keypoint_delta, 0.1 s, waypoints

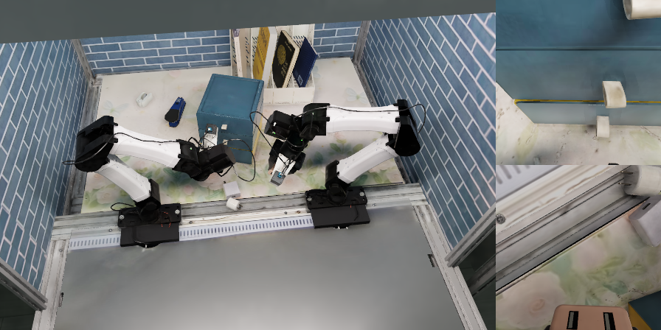R 90 1002 754, -34 94 0, -88 -32 35, 41. L -115 1026 841, 12 56 82, 98 4 -17, 38. Camera 1150, 0 79 61, 100 0 0

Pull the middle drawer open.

R503502499493498510513506501 L521506502506469515516472516
